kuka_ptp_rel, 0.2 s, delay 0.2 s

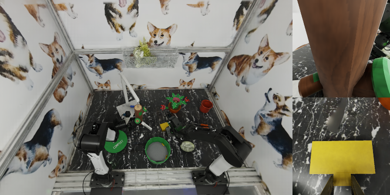R joints 38 93 43 -10 12 18, 305 -107 34, 52 16 -84, 29 -96 0, 26. L joints -6 104 29 65 63 8, 337 120 134, 36 -93 -7, -93 -36 0, 50. Camera -129 70 893, 66 -1 -75, -2 -100 -1

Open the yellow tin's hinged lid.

R: PTP_REL {A1 -0.71, A2 3.01, A3 6.88, A4 -8.71, A5 -1.56, A6 -0.19}
R: GRIP(22.9)
L: GRIP(39.4)
